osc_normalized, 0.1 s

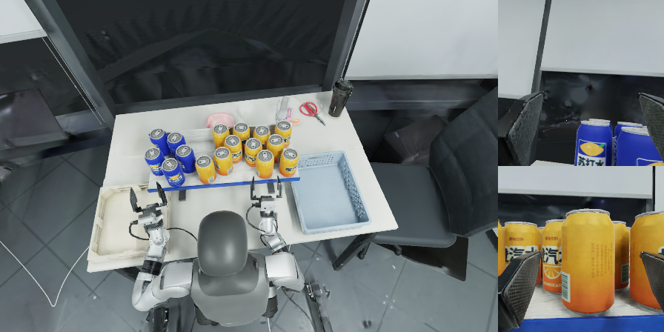R 326 -138 205, 87 -6 50, -7 -100 -1, 80. L 285 261 281, 72 15 67, 15 -99 6, 77. Camera -177 -47 1070, 55 -3 -84, -9 -100 -2

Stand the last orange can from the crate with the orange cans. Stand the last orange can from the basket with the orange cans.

[0.000, 0.000, 0.000, 0.000, 0.000, 0.000, -0.91, 0.000, 0.000, 0.000, 0.000, 0.000, 0.000, -0.82]
